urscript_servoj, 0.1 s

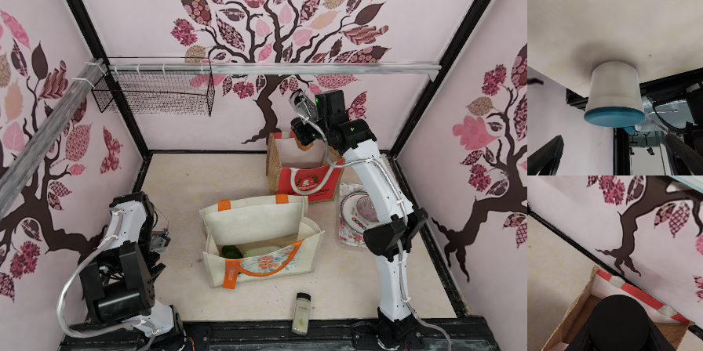R joints 24 125 146 -53 -1 -16, 530 -68 354, 77 35 -53, 53 -81 24, 43. L joints 17 89 63 -88 -22 41, 142 418 120, -47 25 -85, -47 -88 -1, 95. Camera -124 68 896, 64 -3 -77, -2 -100 2
servoj([0.4112, 2.1773, 2.5459, -0.9336, -0.0095, -0.2843]) # right
rq_move(141) # right
servoj([0.2901, 1.5553, 1.1010, -1.5291, -0.3896, 0.7130]) # left
rq_move(3) # left

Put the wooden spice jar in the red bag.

servoj([0.4078, 2.1828, 2.5498, -0.9374, -0.0149, -0.2919]) # right
rq_move(171) # right
servoj([0.2901, 1.5553, 1.1010, -1.5278, -0.3885, 0.7130]) # left
rq_move(1) # left
